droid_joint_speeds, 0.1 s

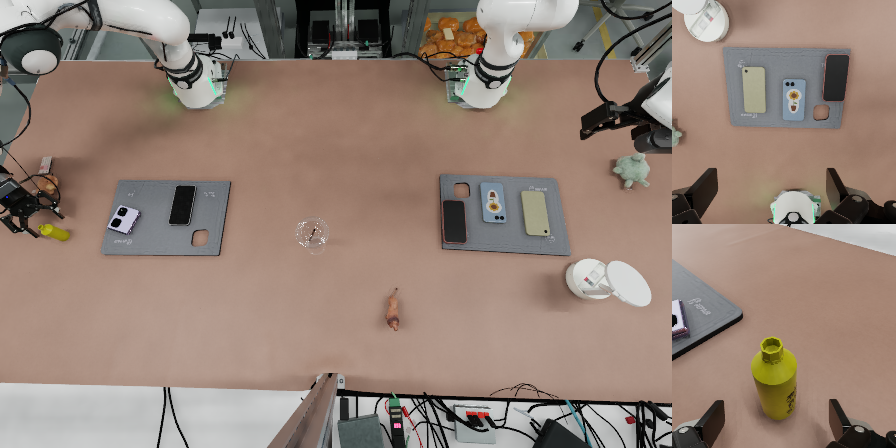R joints -37 52 -17 -88 70 107 -138, 552 -915 40, 54 56 -63, 72 -70 0, 89. L joints -2 -4 1 -92 3 80 0, 492 540 488, -18 4 -98, -1 -100 -4, 89. Camera 885 49 1048, -34 -3 -94, -3 100 -3

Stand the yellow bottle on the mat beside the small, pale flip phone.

[0.02, 0.04, 0.03, 0.02, 0.02, 0.04, 0.00, 0.00, 0.00, 0.00, 0.00, 0.00, 0.00, 0.00, 0.00, 0.00]
